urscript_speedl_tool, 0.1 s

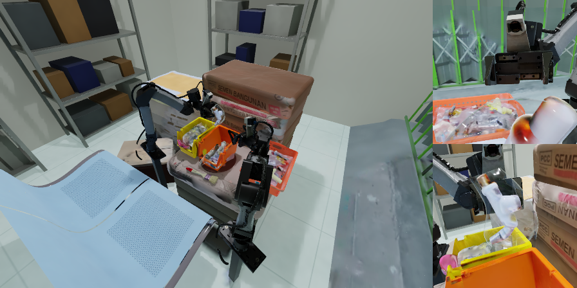R 105 551 744, -56 -6 83, 82 10 56, 92. L 4 539 876, 67 -9 -73, -74 -1 -68, 58. Camera 841, 0 66 75, 100 0 0

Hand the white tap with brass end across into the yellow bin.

speedl(in_tool([0.006, 0.012, -0.092, -0.36, -0.24, 0.15]), a=5) # right
rq_move(0) # right
speedl(in_tool([-0.023, 0.005, -0.041, 0.33, -0.30, -0.20]), a=5) # left
rq_move(209) # left
